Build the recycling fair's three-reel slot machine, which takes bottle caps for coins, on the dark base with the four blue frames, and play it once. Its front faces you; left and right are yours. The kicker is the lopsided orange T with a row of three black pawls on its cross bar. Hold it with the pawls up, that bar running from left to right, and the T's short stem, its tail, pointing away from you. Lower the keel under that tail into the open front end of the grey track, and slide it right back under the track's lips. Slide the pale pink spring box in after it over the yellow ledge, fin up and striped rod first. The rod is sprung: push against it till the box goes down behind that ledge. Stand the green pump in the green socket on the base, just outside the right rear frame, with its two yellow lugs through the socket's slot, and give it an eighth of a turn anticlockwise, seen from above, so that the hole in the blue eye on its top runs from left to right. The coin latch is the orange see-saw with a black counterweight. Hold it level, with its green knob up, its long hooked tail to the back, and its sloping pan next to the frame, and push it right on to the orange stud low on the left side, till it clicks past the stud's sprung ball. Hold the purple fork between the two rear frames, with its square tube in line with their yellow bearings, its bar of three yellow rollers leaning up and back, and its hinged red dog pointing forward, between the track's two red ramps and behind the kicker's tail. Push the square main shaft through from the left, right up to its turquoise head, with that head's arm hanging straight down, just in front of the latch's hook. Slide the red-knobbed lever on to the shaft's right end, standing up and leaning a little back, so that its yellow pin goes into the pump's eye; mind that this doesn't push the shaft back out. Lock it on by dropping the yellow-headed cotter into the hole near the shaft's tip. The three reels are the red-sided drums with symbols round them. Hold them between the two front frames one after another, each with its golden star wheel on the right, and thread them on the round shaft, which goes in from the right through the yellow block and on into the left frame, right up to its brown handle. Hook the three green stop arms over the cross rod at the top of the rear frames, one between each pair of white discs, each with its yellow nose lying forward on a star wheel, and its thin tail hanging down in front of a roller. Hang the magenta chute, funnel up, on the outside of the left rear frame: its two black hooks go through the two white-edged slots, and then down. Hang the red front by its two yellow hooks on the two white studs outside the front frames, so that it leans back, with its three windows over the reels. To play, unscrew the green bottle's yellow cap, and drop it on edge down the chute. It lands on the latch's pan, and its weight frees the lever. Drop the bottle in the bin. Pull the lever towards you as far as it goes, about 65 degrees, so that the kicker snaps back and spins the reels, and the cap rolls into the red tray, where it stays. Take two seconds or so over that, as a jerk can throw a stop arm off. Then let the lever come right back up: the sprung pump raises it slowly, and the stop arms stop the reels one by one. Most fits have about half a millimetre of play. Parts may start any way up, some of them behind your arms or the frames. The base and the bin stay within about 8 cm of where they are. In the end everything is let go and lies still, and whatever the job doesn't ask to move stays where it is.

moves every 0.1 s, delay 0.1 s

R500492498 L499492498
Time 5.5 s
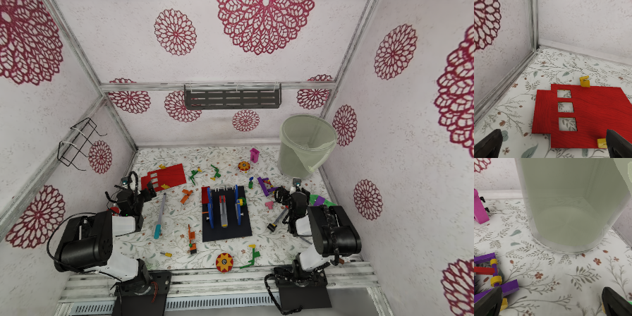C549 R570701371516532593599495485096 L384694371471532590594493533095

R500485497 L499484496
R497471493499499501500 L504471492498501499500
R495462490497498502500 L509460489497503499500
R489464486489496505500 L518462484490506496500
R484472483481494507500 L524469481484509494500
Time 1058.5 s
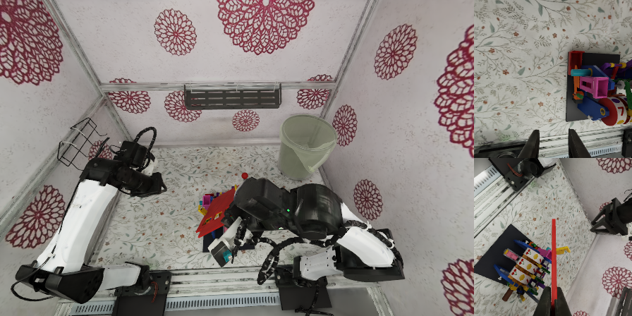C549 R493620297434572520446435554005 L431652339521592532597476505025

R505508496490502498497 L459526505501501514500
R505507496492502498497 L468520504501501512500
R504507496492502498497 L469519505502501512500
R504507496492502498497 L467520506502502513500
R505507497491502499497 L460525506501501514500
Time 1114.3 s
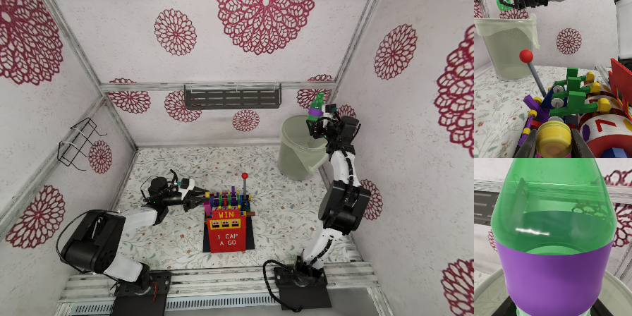C549 R589634421470512595595498531056 L472673345599507514514501401029

L499503496
L499501498
hold
hold
hold
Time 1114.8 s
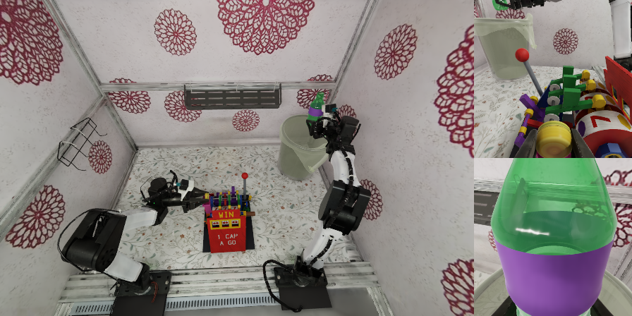C549 R589634421470512595595498531056 L472674344599507512512501401029

hold
L500502501
L500503501
L499505501
L498507500
L498508500
L498508499
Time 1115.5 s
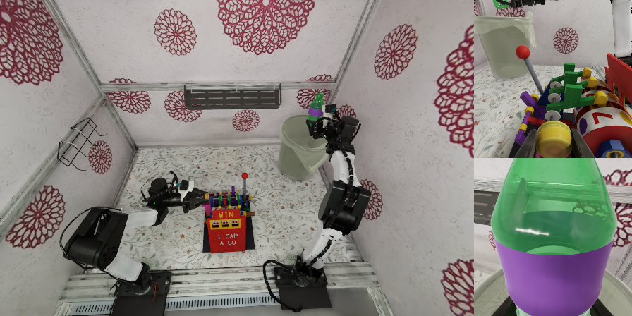C549 R589634421470512594595499531056 L471676344599507512512499401029

L499505500
hold
hold
hold
hold
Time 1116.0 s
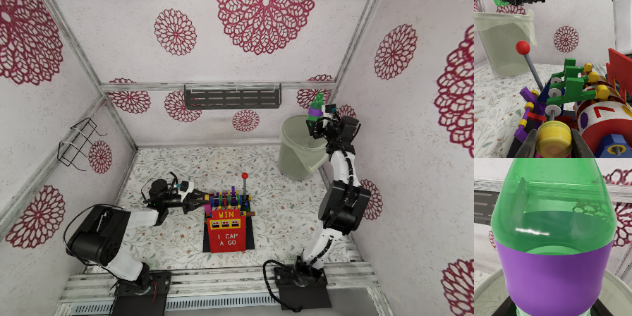C549 R589634421470512594595499531056 L471677344599507512512500401029

hold
L500500499501500501516
L500500499501500501516
L500500499500500501514
hold
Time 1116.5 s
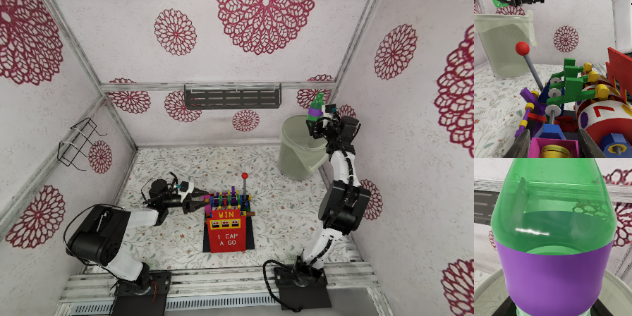C549 R589634421470512594595499531056 L471677344599507512512501401043

hold
hold
L500498500
L500498501
hold
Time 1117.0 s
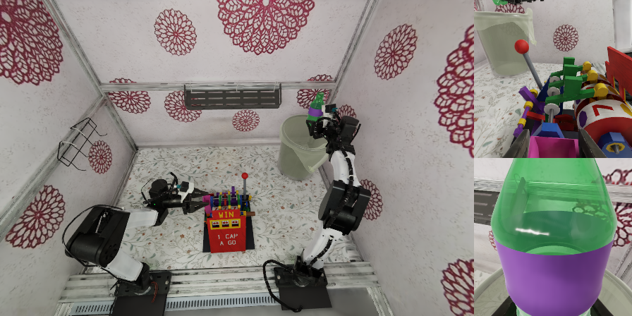C549 R589634421470512594595499531056 L471677344599508512512500401044

hold
hold
L500498501
L500498501
L500498501
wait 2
R500500500500500500540
R500500500500500500540
R500500500500500500533
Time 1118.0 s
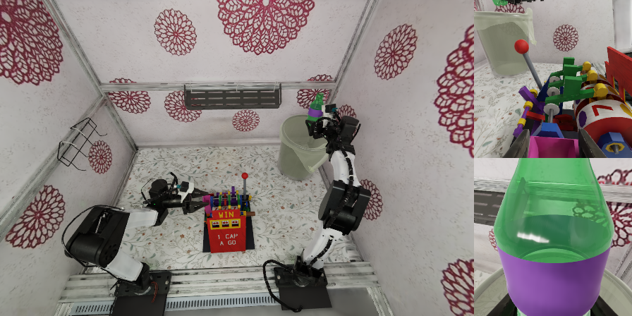C549 R589634421469512594595499531078 L471677344599508512512500401044

hold
hold
hold
hold
hold
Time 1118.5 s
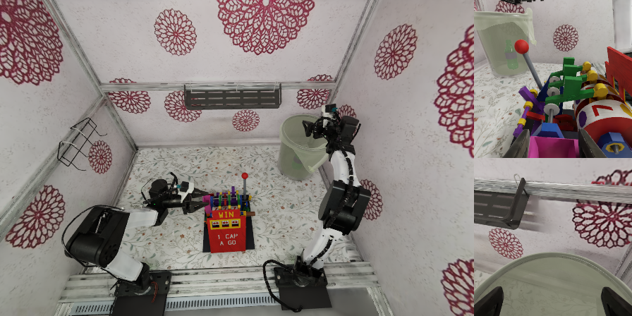C549 R589634421469512594595499531094 L471677344599508512512500401044

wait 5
R499497493499499499492 L495499500
R498494487498499499492 L489497499
R492489475496496497486 L482495497
R487485466495494495491 L478495494
R485488465493493495495 L480498491498503500500
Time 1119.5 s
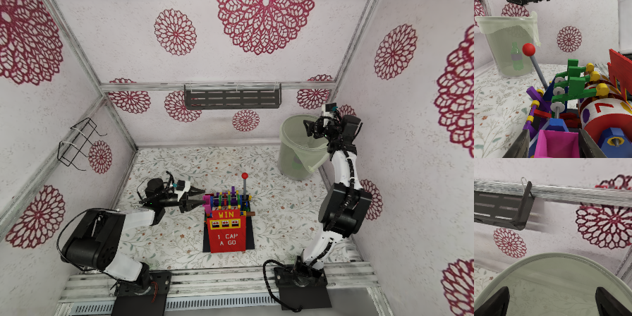C549 R586630417467514594594497533081 L467675345599507515515502401044

R485494463491492495491 L479499488496502503500
R484501463489491495491 L478498486495500506500
R482504462488491494495 L475497485494498509500
R478505461488489494490 L474509482492497511500
R474506461488487494490 L474526480488496512500
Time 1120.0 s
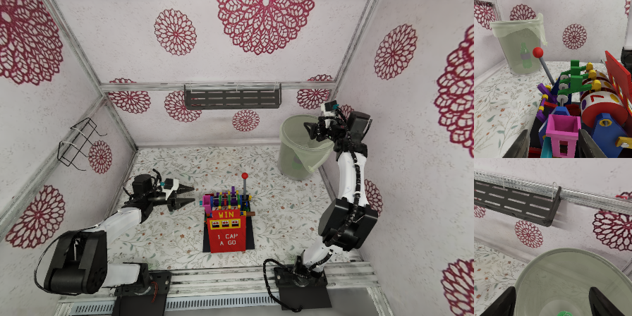C549 R579622403460522589590491543068 L456669345597513521520508402044

R472508461487486494495 L474539477486495513500
R479513472488489496500 L482534480487497510500
R479518474488489497491 L484535482490497510500
R475521473487487497491 L484538484493497510500
R470521470487485496495 L480545485493495511500
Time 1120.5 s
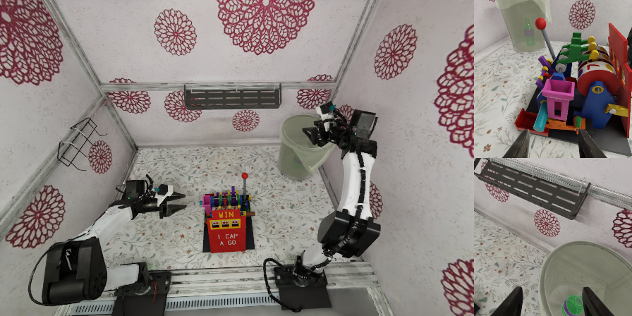C549 R571620389451535580582487556053 L446678340592528527527504404044

R465519467488482495500 L486538486492497508500
R462522466488481496500 L495530486491499505500
R466523469488483497500 L501520488492501502500
R465525470488482497500 L502516489492501500500
R465525469488481497500 L503515488492501499500
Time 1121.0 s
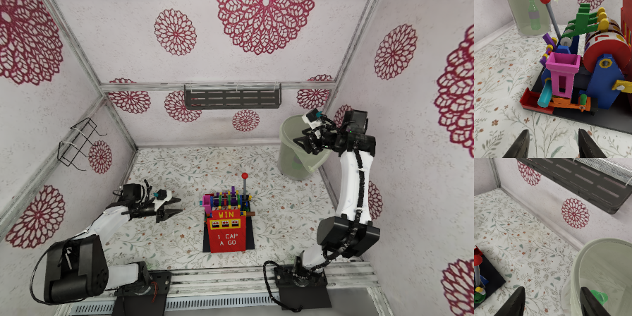C549 R560623380441545567569486571053 L442684339589535530530507405044

R468523472489482498500 L503515488492501499500
R468524472489481499500 L502512490493501499500
R467525471489481500500 L502507494495501499500
R470524475489482501500 L501503497
R468527475488481502500
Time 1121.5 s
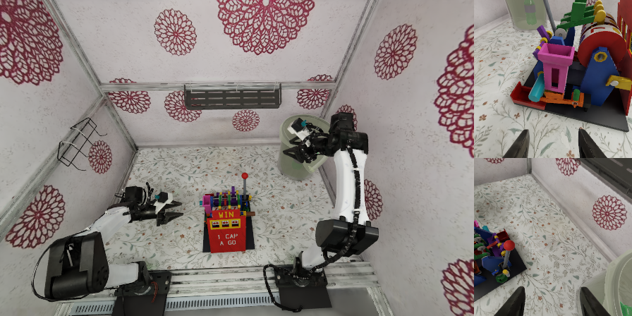C549 R547628369431554548549486586053 L443687337589536527529500404044

R467530475488480502500
R471529480488483503500
R470536484486482503500
R470541488485481503500
R472541491485482504500
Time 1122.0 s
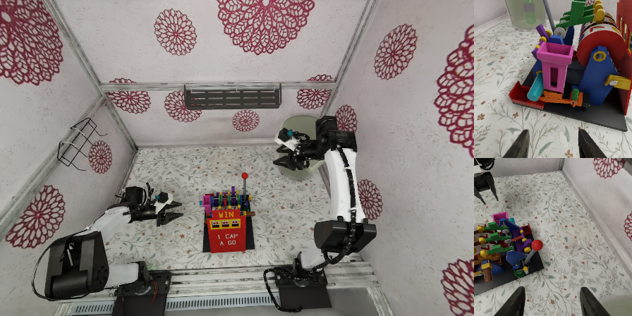C549 R537633362425558532530487595053 L443687336589536527529500404044

R474546496485483505500
R475547500486484505500
R473548502486484505500
R475547507487485505500
R479543509489488506500
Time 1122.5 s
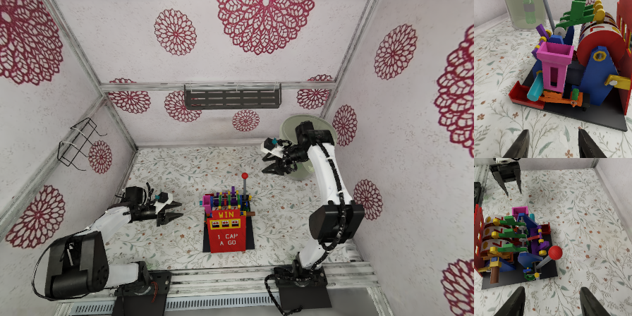C549 R527645362421560510509495599053 L443687336589536527529500404044

R484538508490490506500
R487532505490492505500
R489528504490494505500
R490525503490495505500
R492521502491496505500
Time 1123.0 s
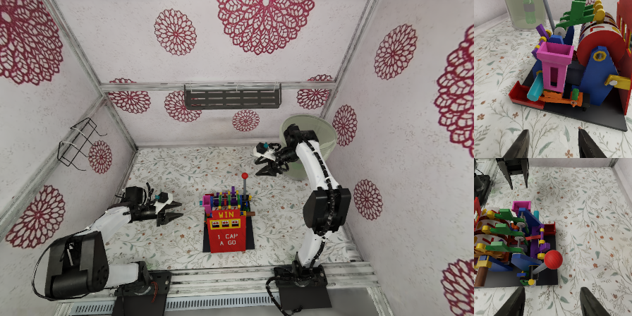C549 R522656367420559499497497600053 L443687336589536527529500404044

R492519501490497505500
R493518501490497505500
R493518501490497504500
R493518501490497504500
R493516500490498504500
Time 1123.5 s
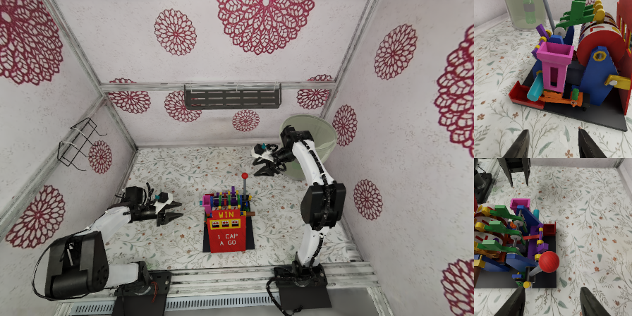C549 R520659368419559497494497600053 L443687336589536527529500404044

R495514498490498504500
R496512497490499504500
R496511497490499504500
R496511496490500504500
R496511496490500504500
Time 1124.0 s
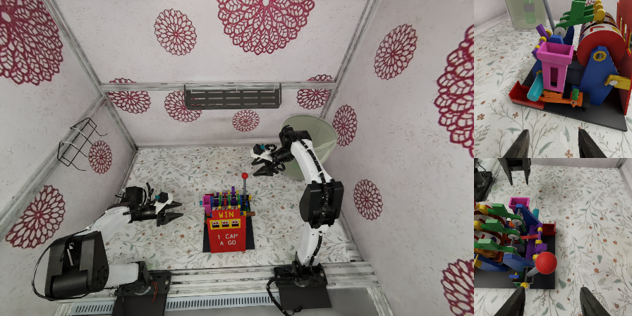C549 R520660369419559496492497600053 L443687336589536527529500404044

R497510495490500503500
R498508494492500502500
R499505494494500501500
R500502495497500501500
R500502497
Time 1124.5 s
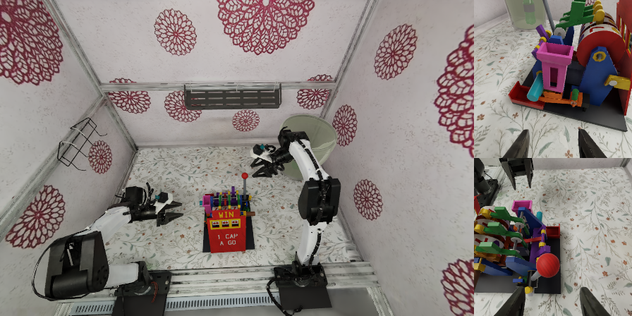C549 R519662369417556491492504600053 L443687336589536527529500404044

R501501498
hold
hold
hold
R497502500
R493504499
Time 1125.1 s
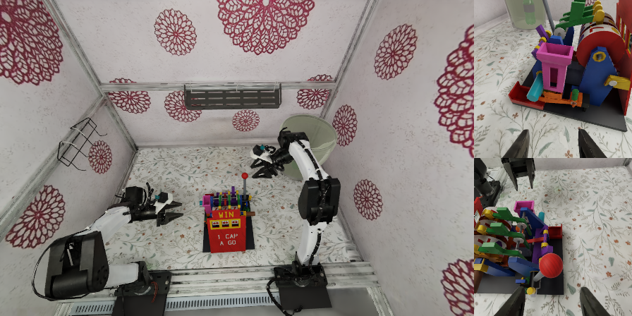C549 R519663368417555490492506599053 L443687336589536527529499404044

R487507499
R484505500503500500500
R485501502505501500500
R490495504506501500500
R493494505506502500500
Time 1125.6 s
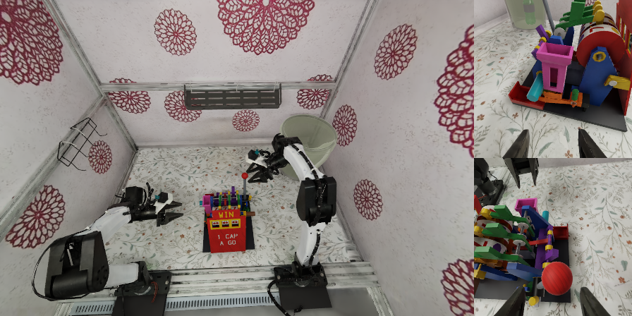C549 R514669366418555486490510599053 L443687336589536527529499404044

R493494505505502500500
R493496503505502500500
R492496503505501500500
R493496503505501500500
R493495504505501500500
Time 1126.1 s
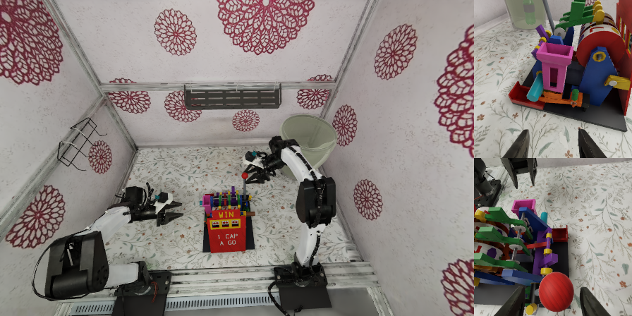C549 R511670366418555487491509599053 L443687336589536527529499404044

R495494504505502500500
R497492504505502500500
R499491504505502500500
R499490504505501500500
R499491503505501500500
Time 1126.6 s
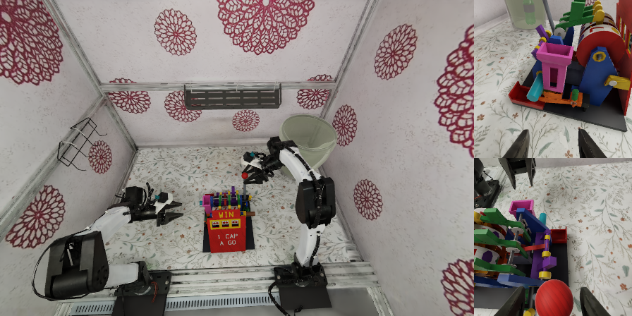C549 R510671366417555488491509599053 L443687336589536527529499404044

R500491503504501500500
R500492502504501500500
R500495502
R500498502
hold
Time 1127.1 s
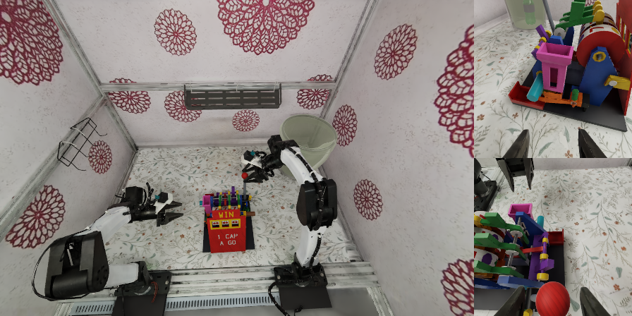C549 R510669366417555490492505600053 L443687336589536527529499404044

hold
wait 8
R500501500500500499495
R500501500500500499495
R500501500500500500490
R500500500500500500490
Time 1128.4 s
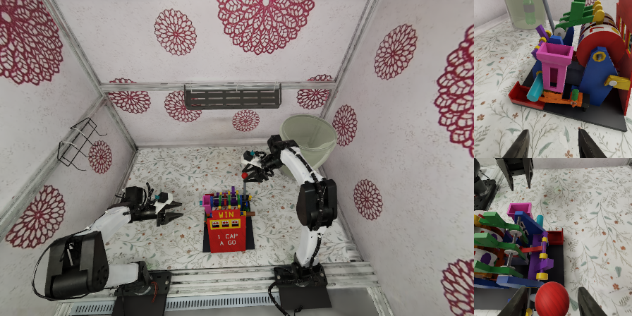C549 R510669366417555491492505600047 L443687336589536527529499404044

R500500500500500500490
R500500500500500500490
R500500500500500500490
R500500500500500500490
R500500500500500500490
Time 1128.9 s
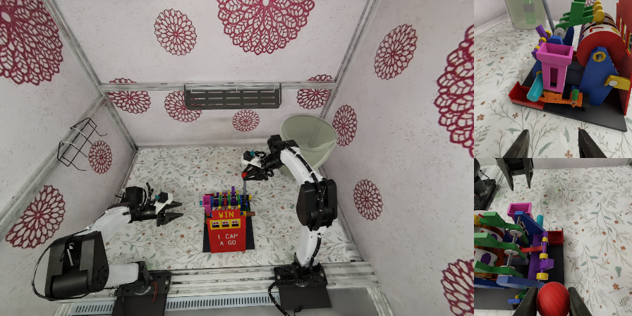C549 R510669366417555491492505600030 L443687336589536527529499404044

R500500500500500500495
R500500500500500500495
R500500500500500500495
R500500500500500500505
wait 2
R500499498501500500500
R500499496503500500500
R501497490507500500500
R501496484510500500500
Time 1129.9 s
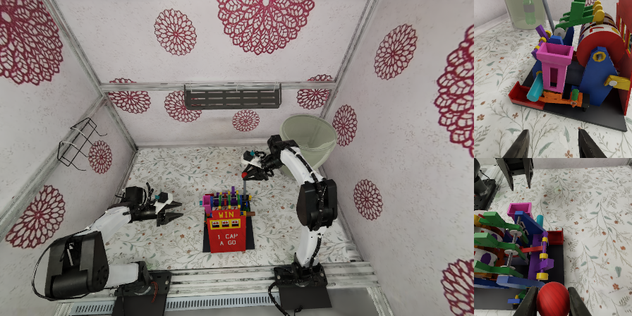C549 R510669366417555491492504600030 L443687336589536527529499404044

R500495479513500500500
R500495476514500500500
R500497472516500500500
R501498469516500501500
R501500467516501501500
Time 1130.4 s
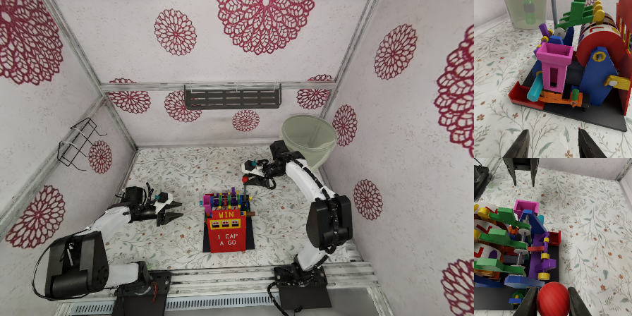C549 R510667358417555505492479597030 L443687336589536527529499404044

R501502465515500501500
R501504464515500501500
R501507464513500501500
R501510463513500501500
R501512463512500502500
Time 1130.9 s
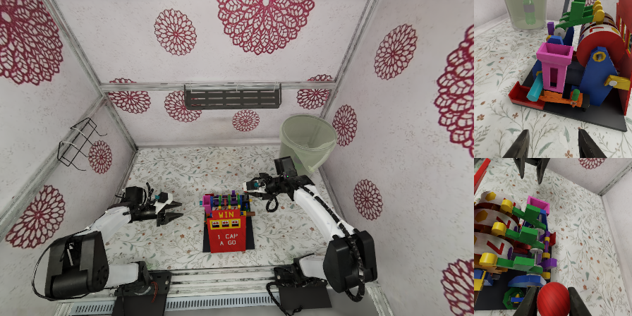C549 R511667348416551519492453588030 L443687336589536527529499404044

R501515463511500502500
R500518463510500503500
R500520465508500503500
R500522467507499503500
R499523469505499503500
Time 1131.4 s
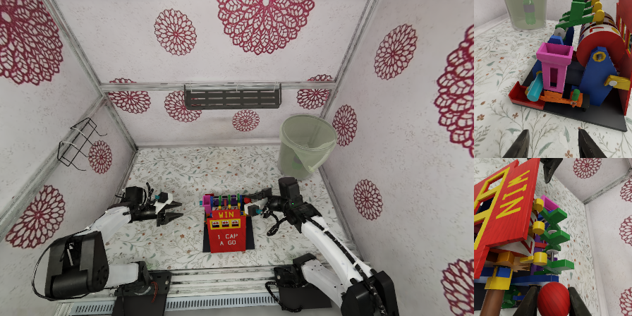C549 R512671337416542535493428569030 L443687336589536527529500404044

R499524471503499503500
R499521476498498502500
R500522478494498502500
R499523479491498502500
R500525478490498502500
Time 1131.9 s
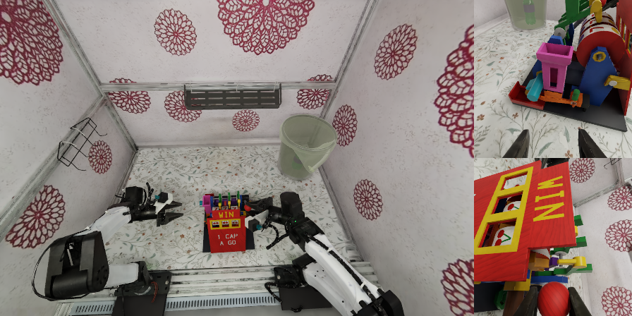C549 R512674332416536541495420559030 L443687336589536527529500404044

R498525480488497501500
R498525481487497501500
R498526481487497501500
R498526481487497501500
R498527482486497501500
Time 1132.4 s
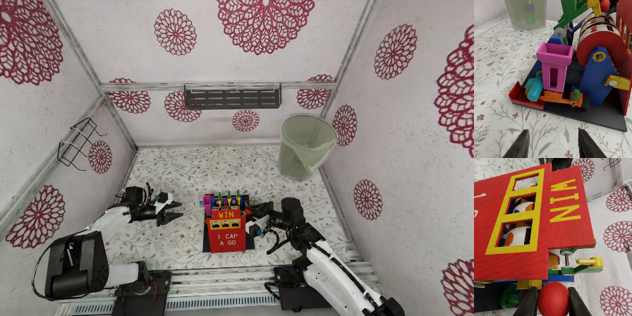C549 R513677330416534542495418557030 L443687336589536527529500404044

R498525482486497501500
R498524483486497501500
R498524484486497501500
R498524484486497501500
R498523484486497500500
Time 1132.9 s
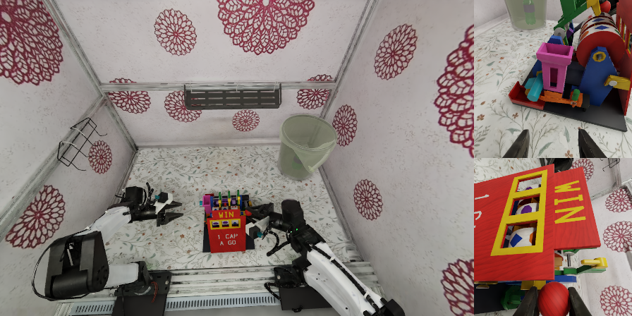C549 R513677329416533542496418557030 L443687336589536527529500404044

R498524484486497500500
R499524484486497500500
R499523484486497500500
R499523484486497500500
R499524484486497500500
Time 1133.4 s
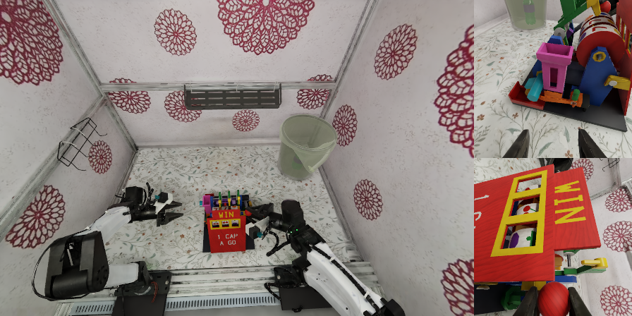C549 R513677329416533542496418557030 L443687336589536527529500404044

R499513492487497500500
R499501500487497500500
R499498503484497500517
R498496504483496501517
R500496501488497501511
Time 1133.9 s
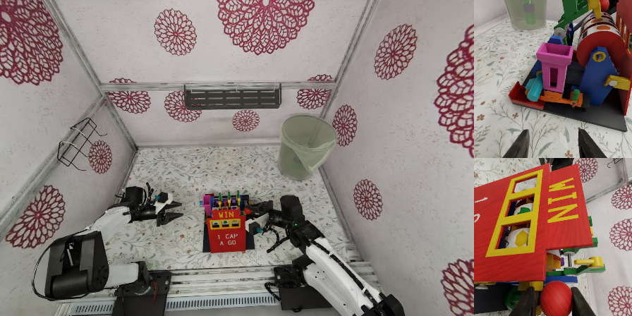C549 R512677330416538538494424565040 L443687336589536527529500404044

R502492500493498502500
R505491497497498502500
R507491495
R512489493
R515487491
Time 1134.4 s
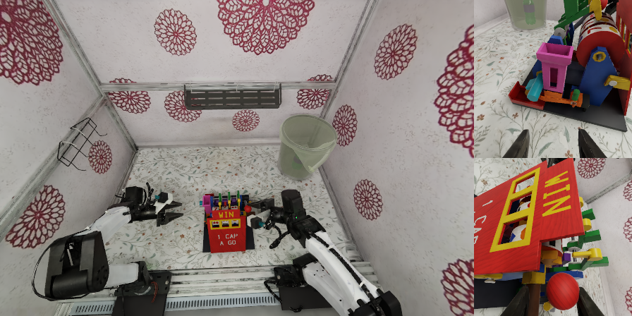C549 R515676331416542534494431572045 L443687336589536527529500404044

R516487490
R513489489500496501500
R510491489500496501500
R504493492500496501500
R503494493501496501500
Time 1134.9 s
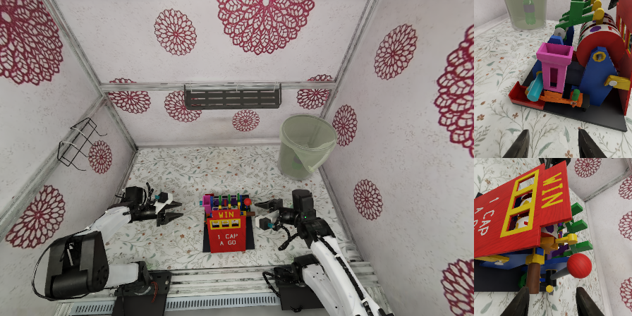C549 R521673328416542535495431572045 L443687336589536527529500404044

R504492494502496501500
R506490496502497502500
R506489496503497502500
R505490495502497502500
R503491495502497502500
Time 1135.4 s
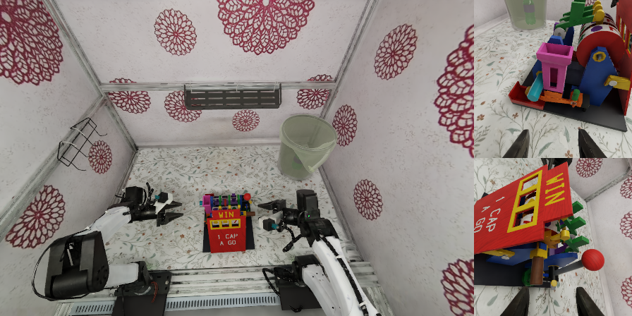C549 R524672327416543534495432573045 L443687336589536527529500404044

R500492496502497502500
R499493497503497502500
R498493498503497502500
R499493499503498502500
R499494500502498502500
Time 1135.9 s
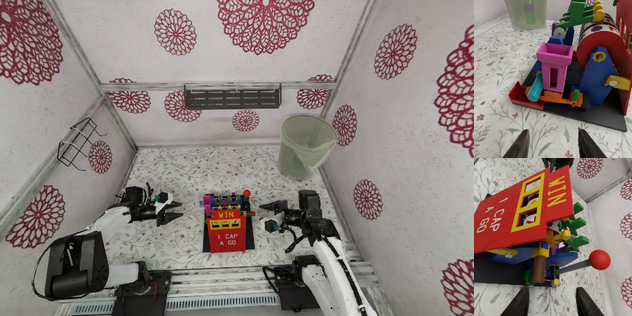C549 R525671326416543533494432573045 L443687336589536527529500404044

R499494500
R499496500
hold
hold
hold
